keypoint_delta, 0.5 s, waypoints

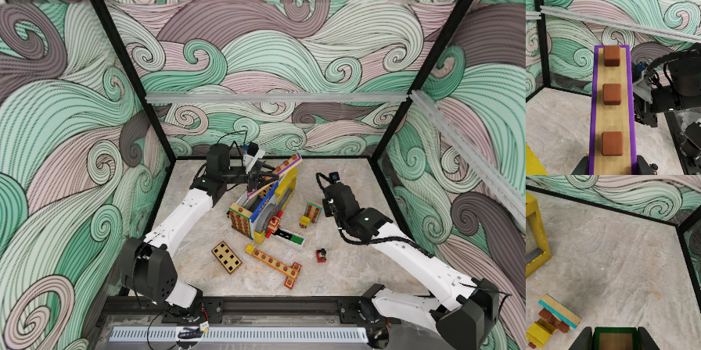R 259 640 438, 16 56 82, 96 -29 1, 32. L 32 518 445, 99 10 11, 13 -17 -98, 31. Camera 876, -1 76 65, 100 1 0

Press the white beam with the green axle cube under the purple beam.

R534532533511488503450512502 L500500500496505531504494470
